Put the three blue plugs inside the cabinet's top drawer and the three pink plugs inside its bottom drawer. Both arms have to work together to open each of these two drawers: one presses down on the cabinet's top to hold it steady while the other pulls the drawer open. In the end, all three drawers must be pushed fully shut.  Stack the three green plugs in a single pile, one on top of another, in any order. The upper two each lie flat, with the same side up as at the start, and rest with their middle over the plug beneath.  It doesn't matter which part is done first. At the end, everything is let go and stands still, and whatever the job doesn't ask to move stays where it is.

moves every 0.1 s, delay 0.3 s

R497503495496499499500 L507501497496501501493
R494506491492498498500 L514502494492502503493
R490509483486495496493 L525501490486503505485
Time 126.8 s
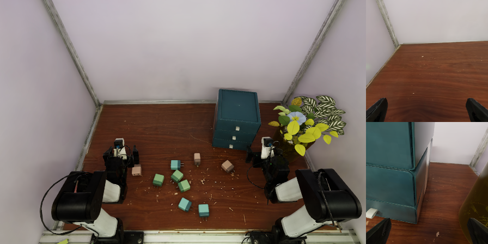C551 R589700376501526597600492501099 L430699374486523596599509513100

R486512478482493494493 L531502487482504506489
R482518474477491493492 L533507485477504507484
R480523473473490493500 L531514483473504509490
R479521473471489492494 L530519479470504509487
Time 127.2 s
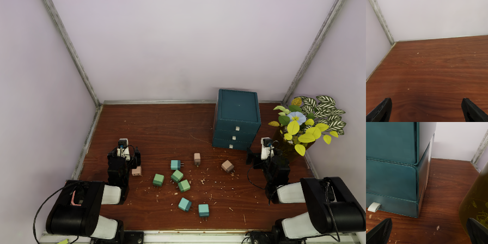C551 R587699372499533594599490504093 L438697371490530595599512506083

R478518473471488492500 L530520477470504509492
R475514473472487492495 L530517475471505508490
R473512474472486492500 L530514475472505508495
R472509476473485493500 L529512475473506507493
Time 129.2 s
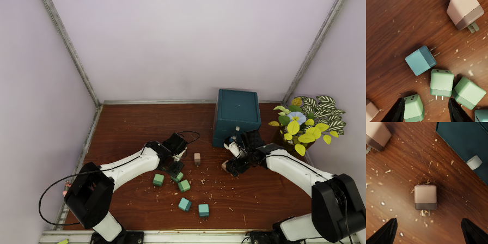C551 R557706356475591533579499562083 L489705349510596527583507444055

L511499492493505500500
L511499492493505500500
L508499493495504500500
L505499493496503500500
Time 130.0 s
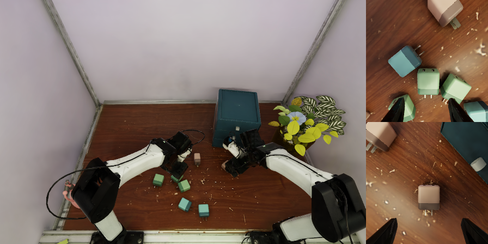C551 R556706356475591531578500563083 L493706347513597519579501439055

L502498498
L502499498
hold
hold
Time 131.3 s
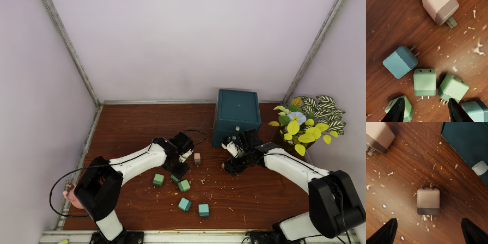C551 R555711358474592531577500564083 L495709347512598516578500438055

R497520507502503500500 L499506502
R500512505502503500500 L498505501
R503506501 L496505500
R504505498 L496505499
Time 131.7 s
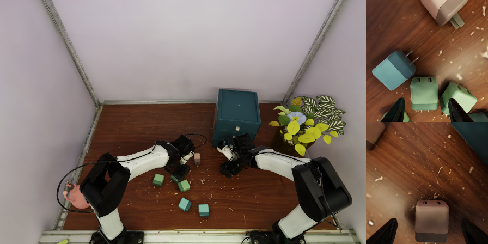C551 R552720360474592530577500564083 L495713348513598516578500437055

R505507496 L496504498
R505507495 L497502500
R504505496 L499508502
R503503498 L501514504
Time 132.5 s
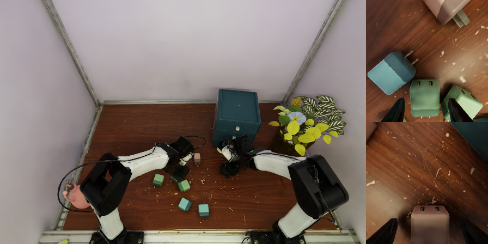C551 R553722360475591532578499562064 L495717348513598516578500437055

R500500500500500500486 L502501503501499499471
R500500500500500500486 L501501502501499500471
R500500500500500500486 L499501500500499500484
L499502500500499501486
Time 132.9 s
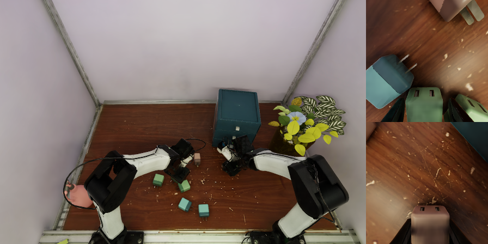C551 R553722360475591532578499562040 L495720348513598517578500437042

L499502500500499501486
L499502500500499501486
R502492498
R503483496
R504470490
R504458487
R496458479 L499494498
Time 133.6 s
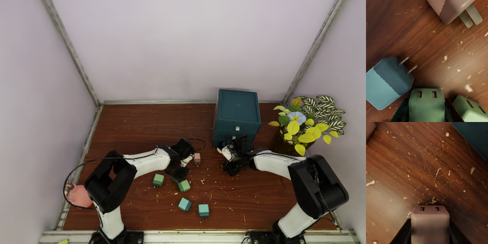C551 R553722360475592532578500562040 L495720348513598517578500438041

R488464472 L498487497
R488477474 L498486497
R484490470 L497477496
R483499467497502500490 L497468496
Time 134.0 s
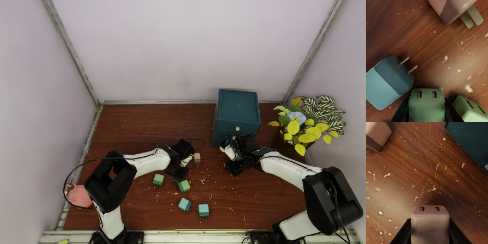C551 R553710355474591534578498563040 L495720348513598517579500438041

R479504462498502500490 L497460497
R485501473 L500462501503500497490
R486500478500504500490 L501460502503501497490
R485500481501505500490 L501462500503501498490
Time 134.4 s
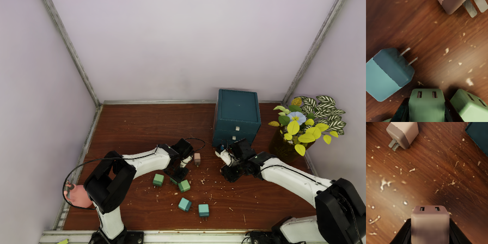C551 R545709344473591531576500565040 L493718346510599514579500438041

R483502478501504500490 L501462499502501498490
R484500481501503501490 L501462500503501497490
R490497490502505502490 L500466500503501497490
R491496494503505502490 L501470500503501497490
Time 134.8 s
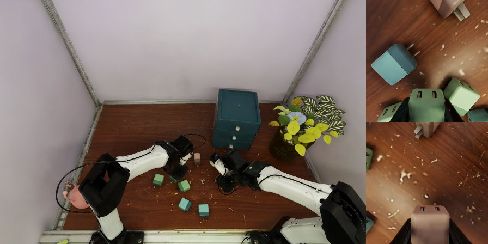C551 R540712335475592529575500566040 L493711346510598514579500438041

R492496495503504502490 L501472500503501497490
R491496495503503502490 L502473501503501497490
R492496496502502502490 L502472501504501497490
R493496497502502502490 L503472502504501497490
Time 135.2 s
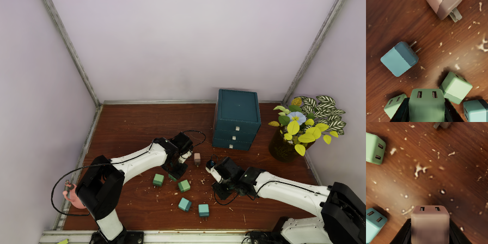C551 R537713331475592529577500564040 L493708345510599513579500438041

R493496497502502502490 L503472502504501497490
R494497496502502501490 L503472503504501496490
R495497497 L502474502504500496490
R497497499 L502476502504500496490
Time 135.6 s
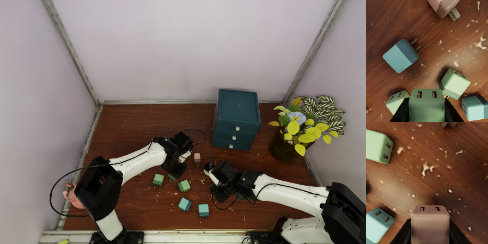C551 R535713329475592530577501564040 L492706345510599513579500438041

R498497501 L503477502504501497490
R499497502 L503478503504501497490
R499497502 L504478503504501496490
R499497502 L503482503504501497490
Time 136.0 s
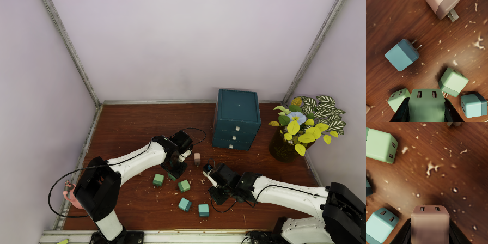C551 R534713327475592530578501563040 L492705345510599513579500438041

R499497502 L502489501502501498490
R499497502 L500497500
R499497502
R499497501
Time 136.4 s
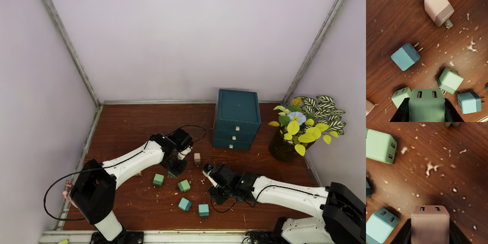C551 R534713328475592531578500562040 L493699346513598517579500438041

R499497501
R499498501
R499498501
R499498501
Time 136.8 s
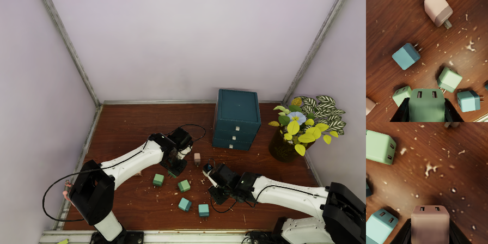C551 R534713328475592531578500562040 L493699346513598516579500438041

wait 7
R498512502
R496524504
R497524504
R501521501
R501510500
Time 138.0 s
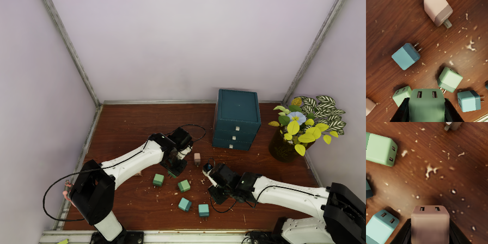C551 R532713329473591533578500562040 L493699346512598516578500438041

R500506499
R502507498
R503508497
R504508497
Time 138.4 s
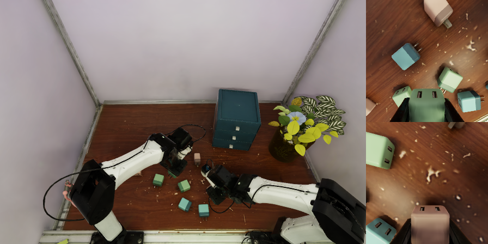C551 R532716329474591533578500562040 L493699346513598516578500438041

R503507497
R501509499
R498512502
R498511502
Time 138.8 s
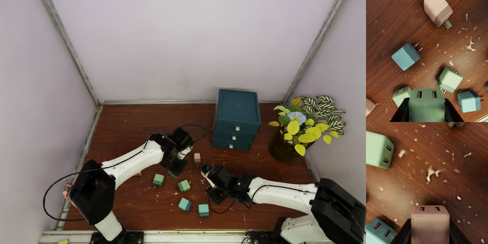C551 R532718329474591532578500562040 L493699346513598516578500438041

R498508502
R498502502
R498500502
hold
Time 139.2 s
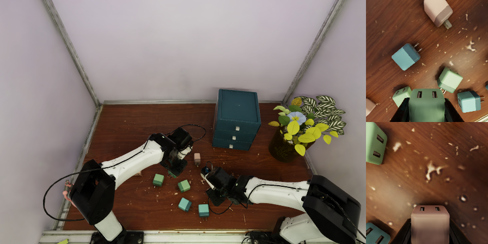C551 R532721329476592531578499563040 L493699346513598516578500438041

hold
R500501500499499500519
R501501500499499500519
R501501500499500500515
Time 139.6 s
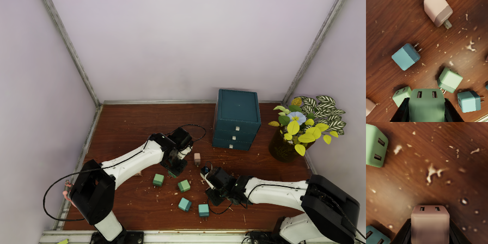C551 R532721329474591532578500563040 L493699346513598516578500438041

hold
hold
hold
R502492498
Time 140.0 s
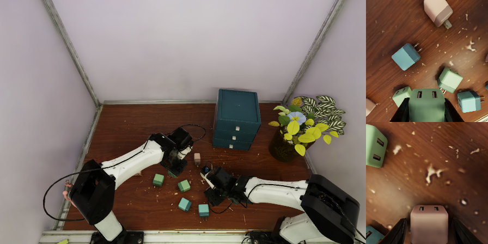C551 R532721330474591532578500563058 L493699346513598516578500438041

R503483496
R507467495501501500500
R508452497502503501500
R512440506503507502486
R518436512503512501486
R527438519502516499480
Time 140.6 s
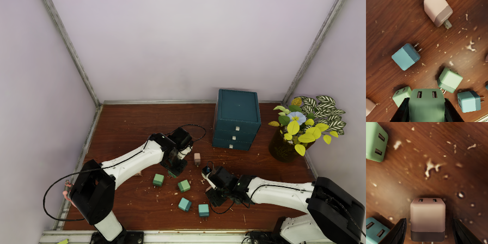C551 R533716328474591531578501563058 L493699346513598516578500438041

R532439522501518498488
R534441525501518497484
R534442527502516497490
R534445530502515496486
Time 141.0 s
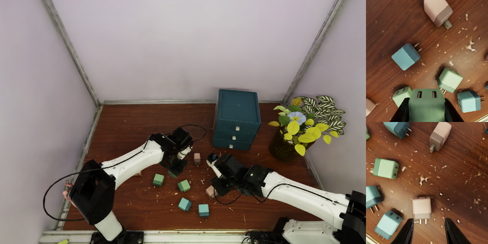C551 R536695335474588539585502553033 L493699346513598516578500438041

R534448532502513496492
R534454536501511494490
R533457538501510494494
R532460541501508494494
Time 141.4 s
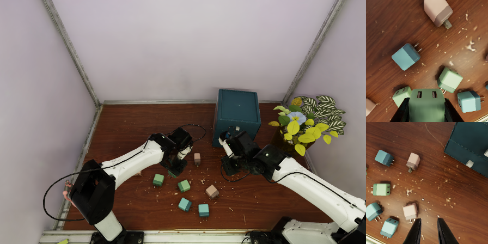C551 R545676348480586546593501537016 L493699346513598516578500438040

R531462543501507494500
R527470540500505495500
R522477536500503496500
R519483532499502497500
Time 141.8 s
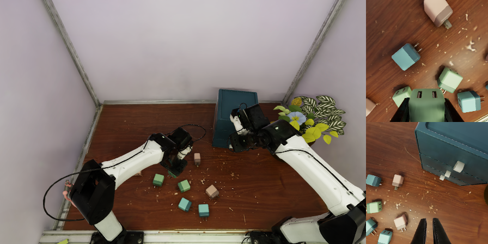C551 R554663364489586550597497525005 L493699346513598516578500438040

R512489518
R511491521499500499500
R511493525499500500500
R513491536500501500500
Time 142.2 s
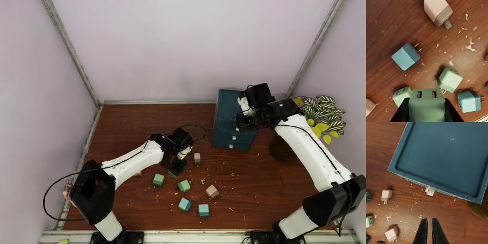C551 R561658377495586551598494520005 L493699346513598516578500438040

R513497539500502501496
R510501533499501502500
R507503527
R505501521499499502500
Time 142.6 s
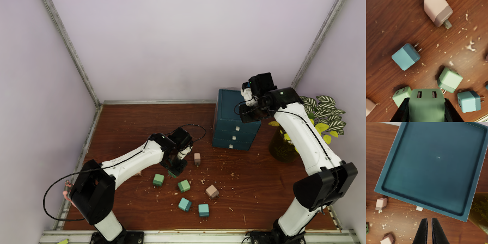C551 R565657388496586551598494517000 L493699346513598516578500438040

R502498514
R501498511500499502500
R501499509
R502500509
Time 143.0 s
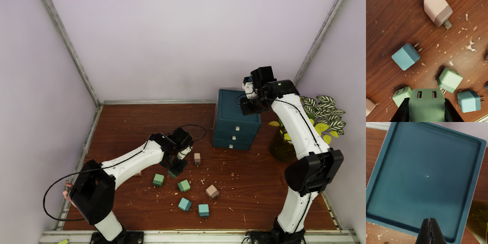C551 R568659397495587550599496517000 L493699346513598516578500438040

R502500509500500502500
R501499509
R501498509
R501498509
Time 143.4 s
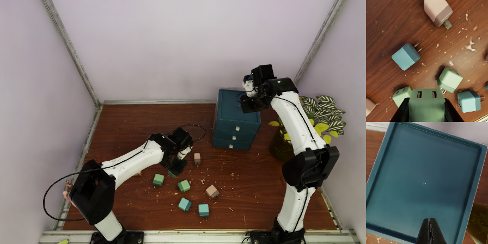C551 R568661400494587549599497517000 L493699346513598516578500438040

R500498506500500502500
R500498503
R500497501
R500496500
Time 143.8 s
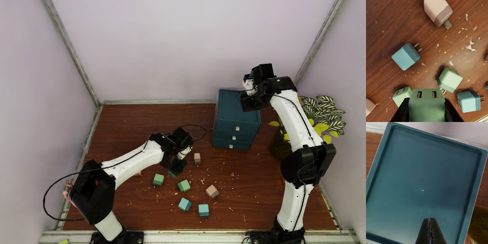C551 R569662403493587549599498516000 L493699346513598516578500438040

R499496500
R500496500
R500497500
hold
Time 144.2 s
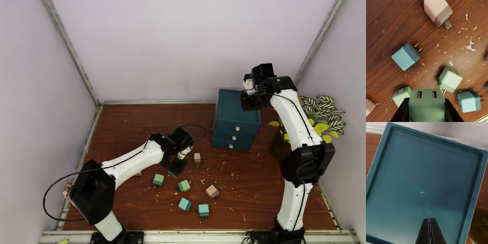C551 R569662403492587549599499517000 L493699346513598516578500438040

hold
hold
hold
hold
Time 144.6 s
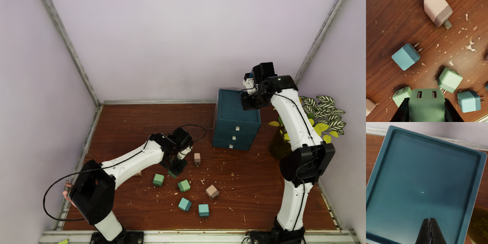C551 R569661403492587549599500517000 L493699346513598516578500438040

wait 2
L503501497500504500490
L505502494500507500490
L509504490500513501490
L513506486500518501490
L516508481500523501490
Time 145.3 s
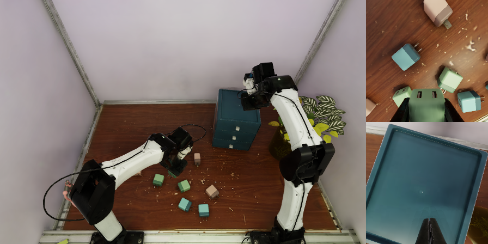C551 R569661403492587549599500517000 L493699346513598516578501437041

L516510480499525500490
L514512479499525500490
L513514478498525501490
L511514479498522501490
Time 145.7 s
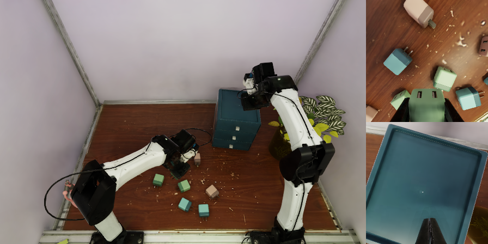C551 R569661403492587549599500517000 L498699343515598516564502424041

L510512482498519501490
L507522487498512500490
L505532492498508500490
L502530493498504501490
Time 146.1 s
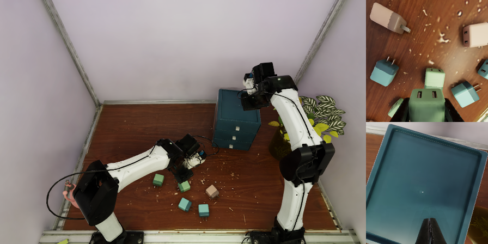C551 R569661403492587549599500517000 L502701338518598512547502412041

L502520494498503500490
L503507496
L502503496
L500504494
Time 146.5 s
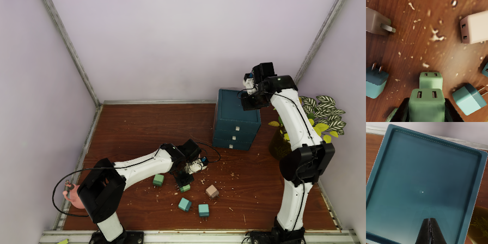C551 R569661403492587549599500517000 L503709337517598510542502409041

L499504493
L499504494
L499502495
L501505498
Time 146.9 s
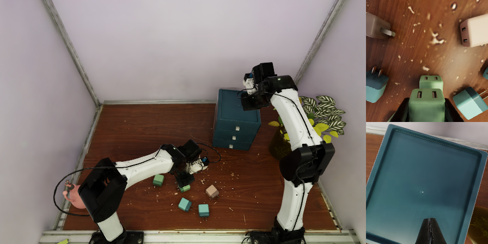C551 R569661403492587549599500517000 L503709337518598510541501409041

L502510499
L502510500
L502509501
L501507502
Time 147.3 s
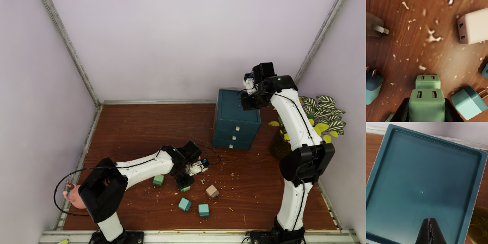C551 R569661403492587549599500517000 L503710336519598509541500409041

L500506501
L500505501
L499504500
L499504500500499501519
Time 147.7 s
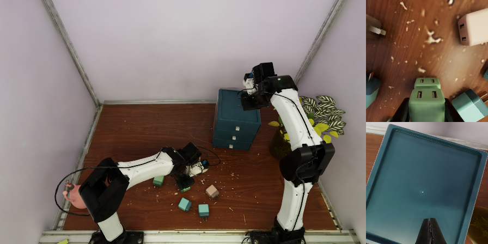C551 R569661403492587549599500517000 L504712336520598509540501409041

L499504500500499501519
L499504500500500501515
L499503500
L499502500
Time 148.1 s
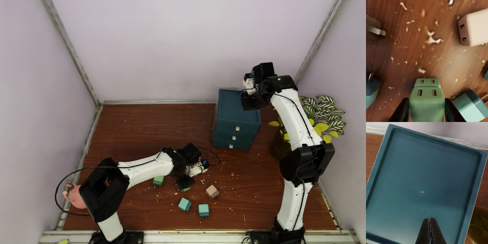C551 R569661403492587549599500517000 L504712336520598510540501408058

hold
L498491500
L496482499
L497468502502498500500
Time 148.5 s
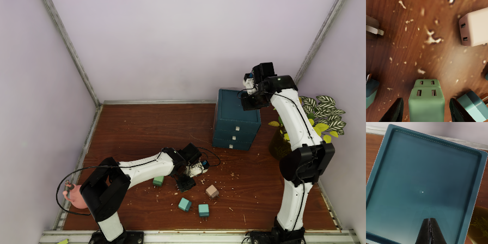C551 R569661403492587549599500517000 L504713336519598509540501408058

L500455506504496499500
L510449516510492495495
L516451522514487493495
R500502499499500499500 L523464526516483493492
R501505498 L529473531518480492495
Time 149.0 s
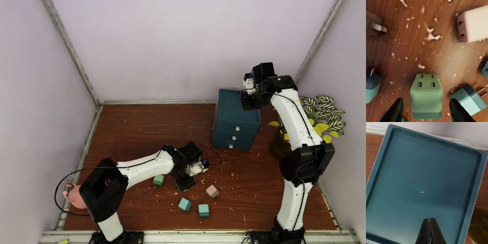C551 R569661403492587549599500517000 L504706337519598511542502409057

R501505498 L524478528515484492500
R500508497497500499500 L529486531515483491500
R501510495496500499500 L532491533515482490500
R501510495496500499500 L532491530514484491500
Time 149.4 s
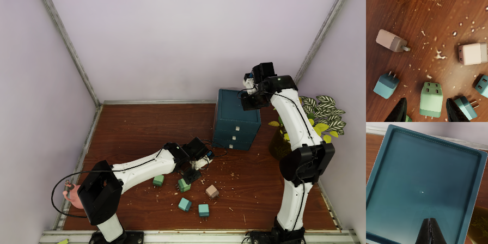C551 R569661403492587549599500517000 L512699342522594526553511416050

R501513494495500499500 L537492531515483489495
R501515493494500499500 L539491534516482487495
R501516493494500499500 L537490532515483487500
R501518492494500499500 L538492532516483487500
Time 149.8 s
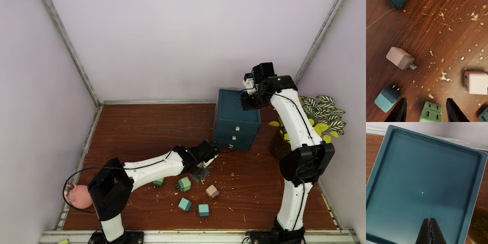C551 R569661403492587549599500517000 L519702348521590537563517424048

R501520491493500499500 L540492533517482486500
R501517492494500499500 L536490531516483486500
R501513493495500499500 L537492531517482485500
R501514493495500499500 L538492532518480484500
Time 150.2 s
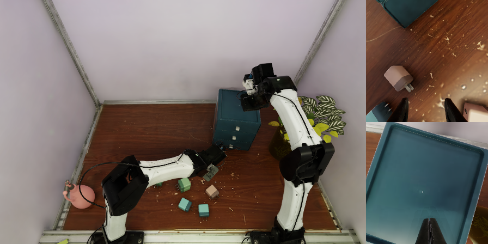C551 R569664402492588547599500517000 L529706354521584550574520436046

R501515493495500499500 L532489528516484485500
R502516492494500499500 L533490527517483484500
R501515493494500499500 L532489528518482483500
R501513493495500499500 L527486526515484485500
